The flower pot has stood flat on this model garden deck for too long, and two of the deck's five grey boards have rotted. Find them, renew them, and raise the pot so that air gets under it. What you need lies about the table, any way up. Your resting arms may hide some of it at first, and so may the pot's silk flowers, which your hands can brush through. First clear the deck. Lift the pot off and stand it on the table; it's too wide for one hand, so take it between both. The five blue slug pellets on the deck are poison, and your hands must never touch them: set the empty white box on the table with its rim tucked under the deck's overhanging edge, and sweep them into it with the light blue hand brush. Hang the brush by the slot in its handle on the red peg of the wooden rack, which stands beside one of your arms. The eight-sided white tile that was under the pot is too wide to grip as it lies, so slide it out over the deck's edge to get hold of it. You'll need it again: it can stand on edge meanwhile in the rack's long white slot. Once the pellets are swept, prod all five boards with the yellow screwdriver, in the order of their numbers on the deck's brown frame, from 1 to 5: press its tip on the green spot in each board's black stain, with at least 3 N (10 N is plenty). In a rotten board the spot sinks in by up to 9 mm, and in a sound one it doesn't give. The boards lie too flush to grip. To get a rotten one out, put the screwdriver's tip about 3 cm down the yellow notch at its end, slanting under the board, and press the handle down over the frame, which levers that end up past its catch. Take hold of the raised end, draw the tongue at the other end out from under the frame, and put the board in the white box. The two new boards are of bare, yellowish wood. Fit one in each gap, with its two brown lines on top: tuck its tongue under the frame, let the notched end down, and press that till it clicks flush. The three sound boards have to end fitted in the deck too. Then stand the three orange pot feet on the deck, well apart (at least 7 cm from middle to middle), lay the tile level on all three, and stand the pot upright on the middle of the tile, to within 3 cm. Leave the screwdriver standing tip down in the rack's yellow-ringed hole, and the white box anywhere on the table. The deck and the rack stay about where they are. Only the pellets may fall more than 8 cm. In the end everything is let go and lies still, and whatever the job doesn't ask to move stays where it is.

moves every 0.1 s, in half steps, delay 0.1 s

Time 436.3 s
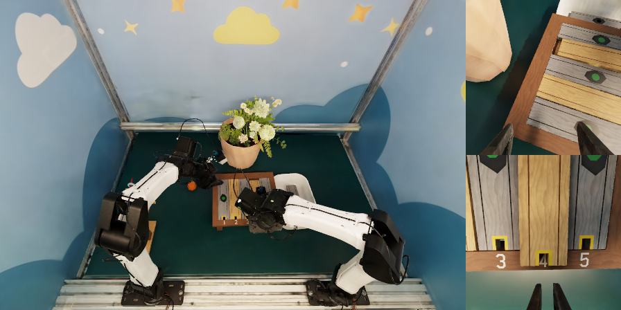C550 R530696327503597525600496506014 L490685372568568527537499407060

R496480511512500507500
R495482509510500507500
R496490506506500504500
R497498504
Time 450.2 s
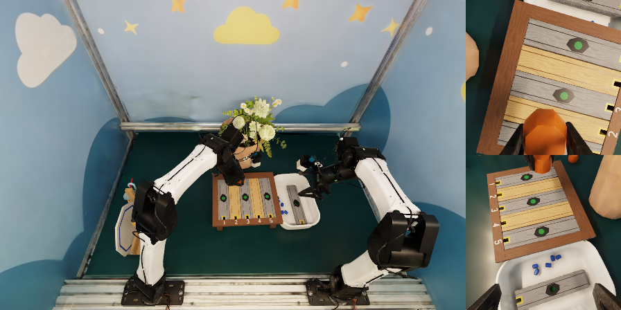C550 R563671356431571514521500598091 L512682364539592509530497405037

L551530500505504502490
L555540505507504501490
L544538508507502501490
L535540508507502501490
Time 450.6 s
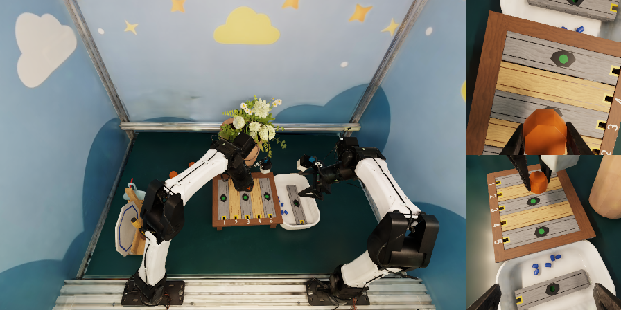C550 R563671356431571514521500598091 L520686361539592507526497404037

L521540512506500499490
L516544515
L513542514
L512536512
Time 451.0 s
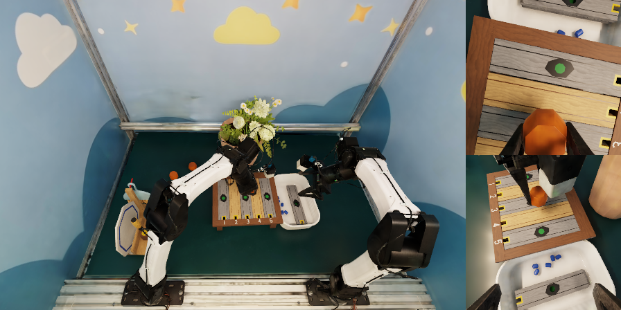C550 R563671356431571514521500598091 L523691360539592507525497403037

L510530513
L506528513
L504528514
L503530512
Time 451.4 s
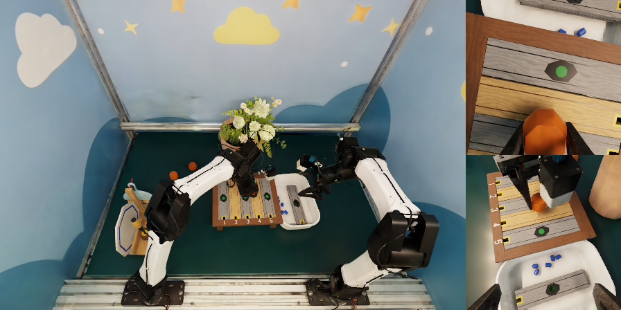C550 R563671356431571514521500598091 L524694360540592508525497403037

L503530512
L503526512
L503520512
L503516512
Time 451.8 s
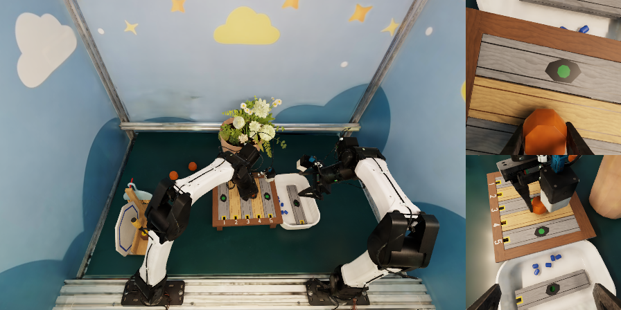C550 R563671356431571514521500598091 L524697361540591508525497403037

L502514510
L501514511
L499512507
L500508504
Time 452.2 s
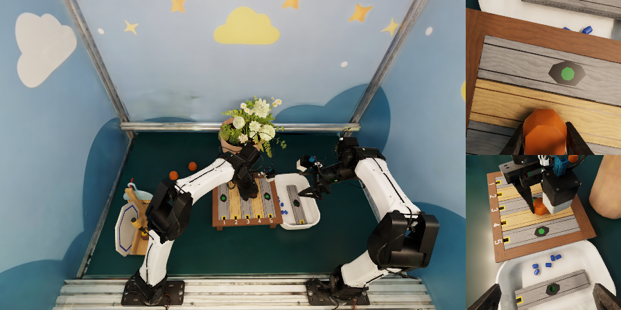C550 R563671356431571514521500598091 L524698362539591509525499403037

L499504503
hold
hold
hold
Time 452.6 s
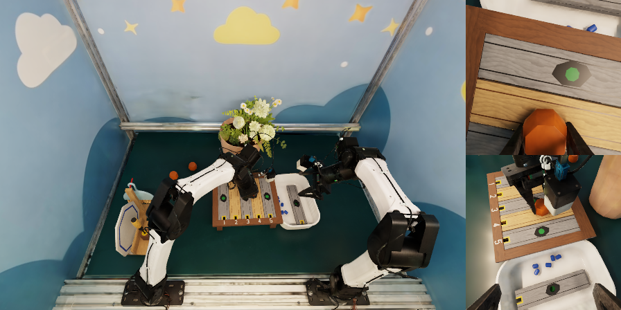C550 R563671356431571514521500598091 L524699362539592510526500403037

hold
L499500498498500501518
L500500500498500501518
L500500500500500500516
hold
